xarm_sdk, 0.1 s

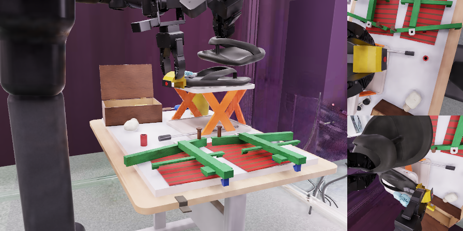R 473 -179 344, 38 60 -71, -33 80 50, 6. L 387 -18 215, 11 2 -99, -22 98 -1, 54. Camera 0 -954 336, 37 90 -24, 92 -38 0
right.set_servo_cartesian([472.9, -179.0, 344.0, 145.1, 30.0, -176.6])
right.set_gripper_position(50)
left.set_servo_cartesian([387.3, -17.6, 215.4, -179.6, 6.3, -167.5])
left.set_gripper_position(485)

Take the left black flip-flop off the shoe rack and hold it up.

right.set_servo_cartesian([472.7, -178.8, 343.7, 145.1, 29.9, -176.7])
right.set_gripper_position(0)
left.set_servo_cartesian([387.3, -12.9, 215.4, -180.0, 6.4, -170.0])
left.set_gripper_position(118)
